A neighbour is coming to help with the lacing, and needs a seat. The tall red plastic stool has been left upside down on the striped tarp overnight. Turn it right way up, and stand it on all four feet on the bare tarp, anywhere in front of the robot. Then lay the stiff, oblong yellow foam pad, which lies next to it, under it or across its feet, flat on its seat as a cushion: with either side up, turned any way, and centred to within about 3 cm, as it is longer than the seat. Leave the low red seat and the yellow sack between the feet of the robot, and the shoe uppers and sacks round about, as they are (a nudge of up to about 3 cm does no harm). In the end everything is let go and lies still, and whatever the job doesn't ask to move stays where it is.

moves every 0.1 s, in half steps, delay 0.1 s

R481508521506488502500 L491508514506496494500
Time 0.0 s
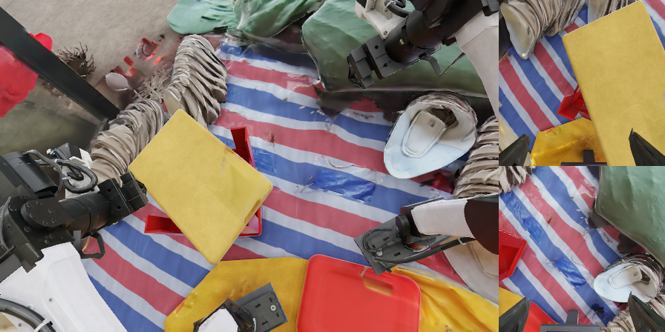C563 R532613344477587543590502543092 L409612287479587545591500542092

R461518544511478506500 L484516531512490489500
R453522548511472506500 L483518534515488486500
R444526545511464506500 L482526536517486478500
R437524547517458507500 L480528538521484475500
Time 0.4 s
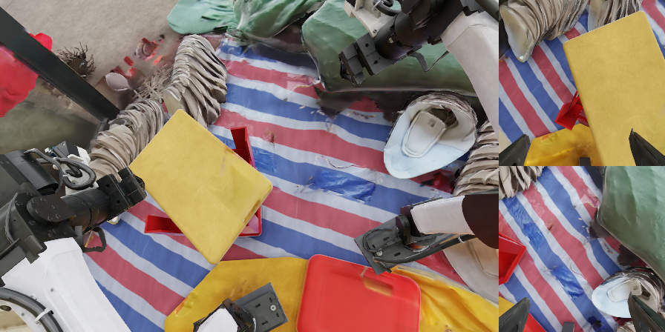C563 R527616352472584546586501551092 L405614292480585549589494546092

R449516530512464508500 L487524529515488478500
R446520525512462508500 L489528528515488473500
R440516531520458510500 L482528530519486473500
R433522533524452510500 L478536529522484469500
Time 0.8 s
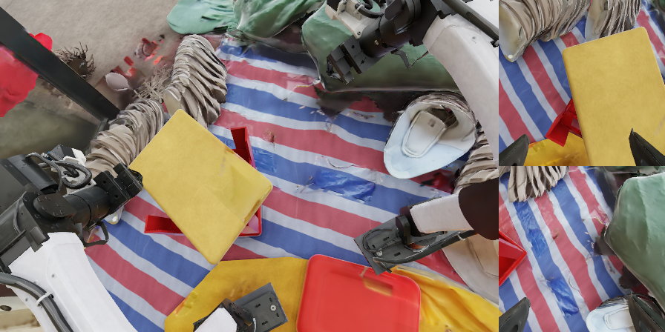C563 R520619360461578549577498564092 L401619296484582555584482551092

R433528527524450510500 L479542527522486465500
R435526519525450508500 L482540524522486463500
R437524514527448508500 L485536522522488465500
R439526508527448508500 L487534521522488465500
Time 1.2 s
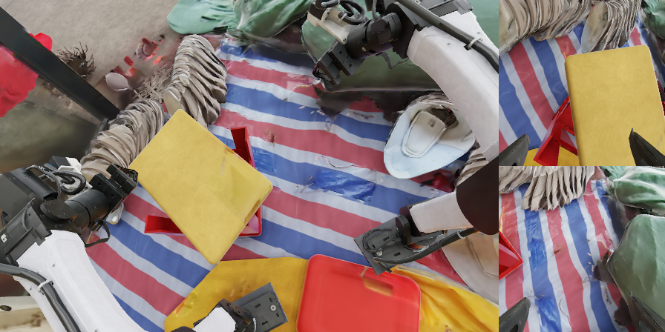C563 R511624366447568550561489578092 L396626299491578561575465556092

R440528504529448507500 L486532519524490466500
R441532500529448507500 L486530519524490466500
R440534496529448507500 L486530517523490467500
R441540488527448507493 L488524517523492467493
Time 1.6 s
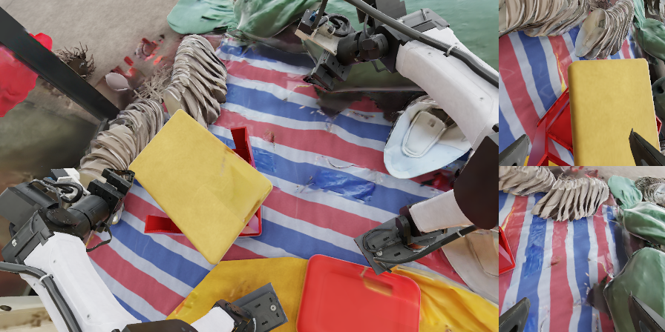C563 R504629369434558548543477587092 L392632302497572569566450556092

R440542483527448507493 L489522515522492469493
R442546477529448507492 L490520518524494470492
R443548474530448505495 L491518516524494470495
R446552466530448505493 L493516517522494469493
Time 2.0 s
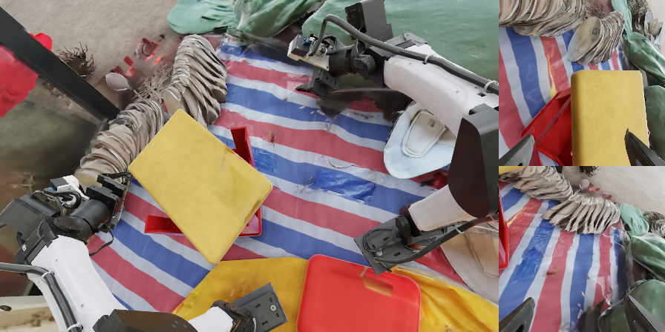C563 R496637369423549540524464590081 L388636304501565576556437553081

R446552464531448508495 L493516515522496471495
R448554458531450508493 L493512515522496471493
R450556453529450507495 L494512513524498472495
R452554445529450507493 L494510513524498472492
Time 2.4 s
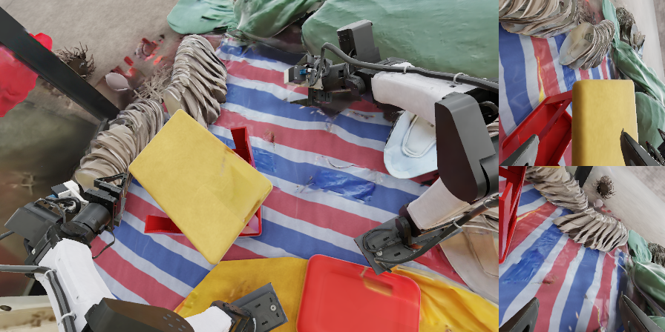C563 R489647365414541529505449586072 L385639306504556583548426547072

R455552444532450510495 L497510510522500471494
R458548441534452513493 L499508508522500471493
R461548437532452512495 L498506506522500471500
R464546434532452512494 L501504503522500471495
